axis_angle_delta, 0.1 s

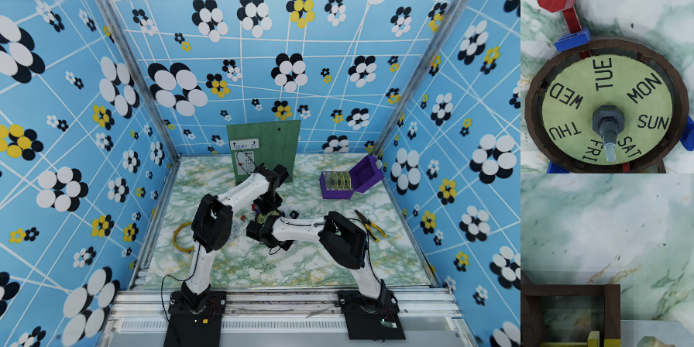R 248 -34 24, 45 -38 -81, -65 -76 0, 15. L 323 44 94, 3 -3 -100, 53 -85 4, 40. Camera -129 66 893, 64 1 -77, 0 -100 -2

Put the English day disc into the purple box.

right position: 0.0 0.0 0.0; gripper: 0.0
left position: 0.1 -0.2 -1.3; rotation: 0.64 0.64 -0.41 1.5; gripper: 4.1
